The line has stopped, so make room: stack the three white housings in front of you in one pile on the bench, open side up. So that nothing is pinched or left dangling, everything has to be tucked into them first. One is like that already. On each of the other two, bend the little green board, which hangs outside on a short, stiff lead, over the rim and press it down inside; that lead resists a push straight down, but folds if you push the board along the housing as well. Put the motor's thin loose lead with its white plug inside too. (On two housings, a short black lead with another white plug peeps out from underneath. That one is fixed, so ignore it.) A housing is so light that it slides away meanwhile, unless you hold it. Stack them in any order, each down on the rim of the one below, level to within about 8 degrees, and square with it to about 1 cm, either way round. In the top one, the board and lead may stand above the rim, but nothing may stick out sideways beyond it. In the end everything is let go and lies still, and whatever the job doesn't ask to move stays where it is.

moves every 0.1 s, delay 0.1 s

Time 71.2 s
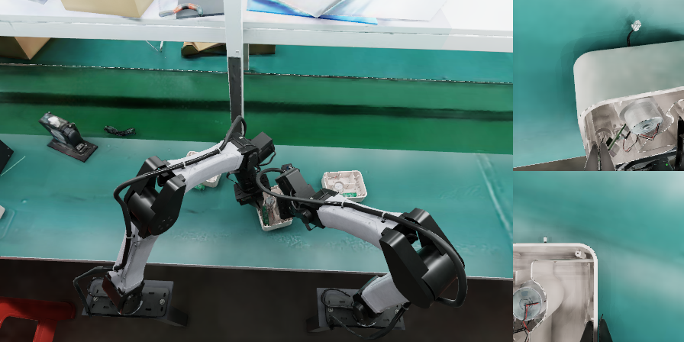C560 R525713346487587547597501526003 L505711339530591473593478528000

L511480500507499492500
L513474500514498487500
L509477497511498490500
L506483495505498495500
L505497494
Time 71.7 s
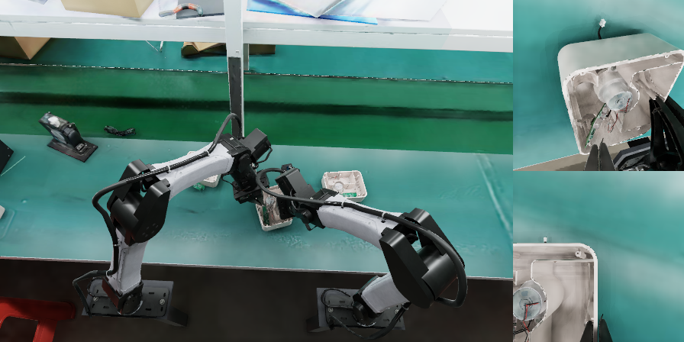C560 R525713346487587547597501526003 L507704341540590483590465527000

L505505493
L506503494
L506503494
L505503495
L502502497
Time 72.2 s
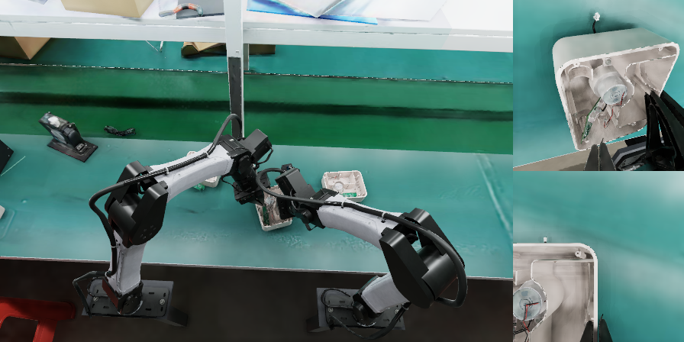C560 R525713346487587547597501526003 L508704340540590484590465527000

hold
hold
hold
L503507500502499505500
L506514501505498509500
L506513502504498508500
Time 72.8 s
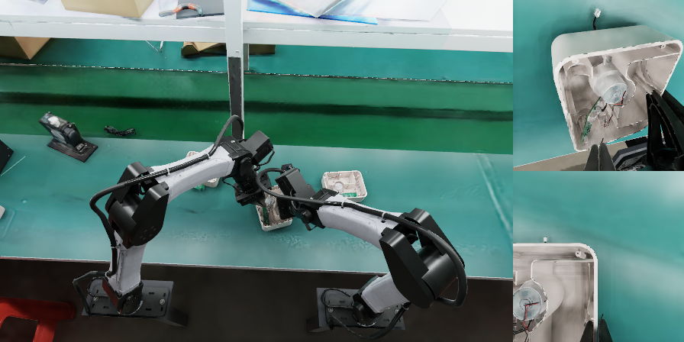C560 R525713346487587547597501526003 L508704339538591485590467527000

L504511505503498506500
L502507509502498503500
L502507509
L503508507
L501511506
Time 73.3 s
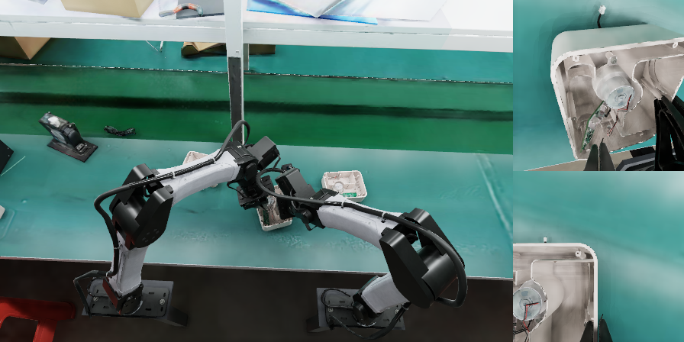C560 R525713346487587547597501526003 L509706338534593488591470527000

L499514504
L496517501
L493519499498500503500
L492518499498500503500
L492517500498500503500
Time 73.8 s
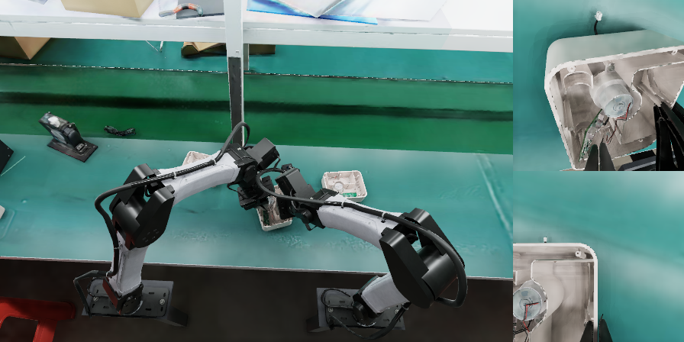C560 R525713346487587547597501526003 L509709339535593489591469527000

L492516501
L493516502
L493514501
L494512501
L494510502
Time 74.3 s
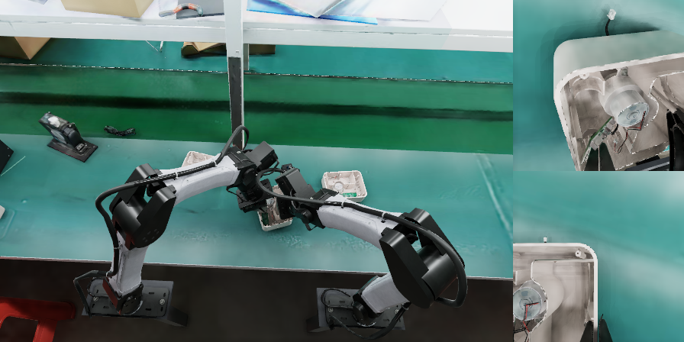C560 R525713346487587547597501526003 L508711338535593489591469527000

L494510502
L494510501
L494510501
L494510501
L495509502
L495508502
L496507501
L496506501
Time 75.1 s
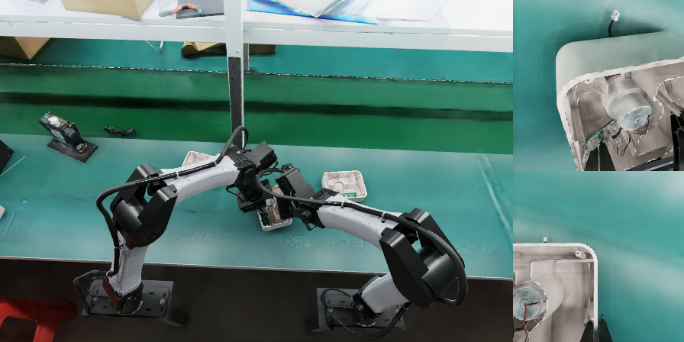C560 R525713346487587547597501526003 L508712338535593488591469526000

L496506501
L497505501
L497505501
L497504501
L497504501
L497504501
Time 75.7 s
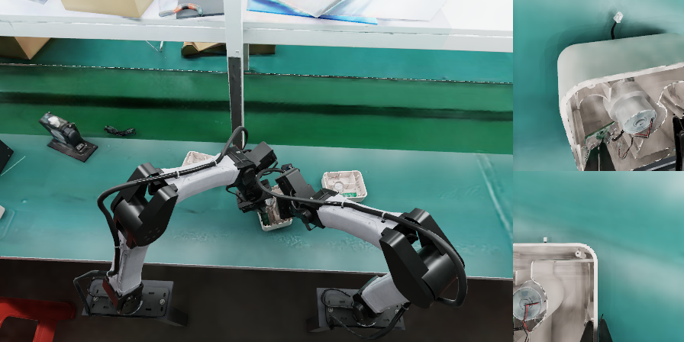C560 R525713346487587547597501526003 L508712338535593487591470527000

L498503501
L498503501
L499502501
hold
hold
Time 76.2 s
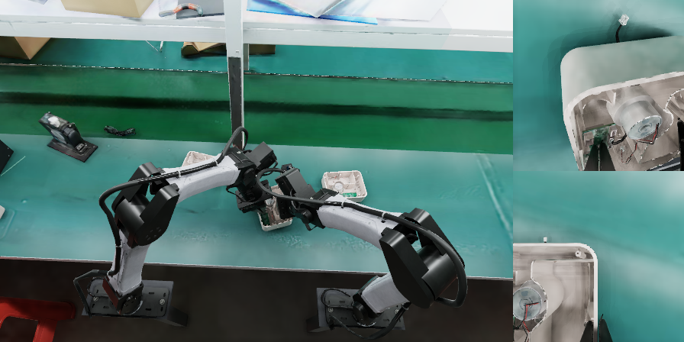C560 R525713346487587547597501526003 L508713338534593487592470527000

hold
L500495501
L500489501
L499481502
L500473502
L500463502501500497500
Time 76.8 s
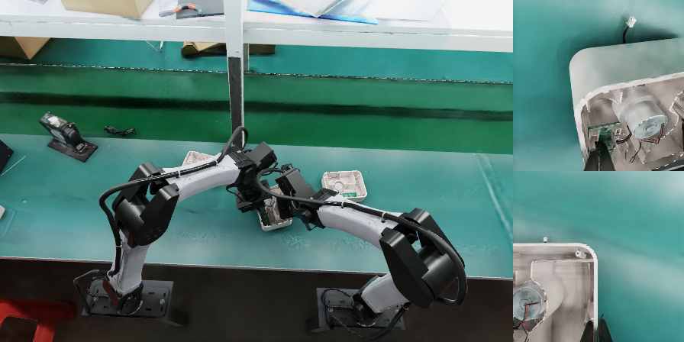C560 R525713346487587547597501526003 L506712338530594487593474527000

L501456503502500496500
L503460504503500494500
L506465505504500492500
L510467504504500491500
L512467501503501490500
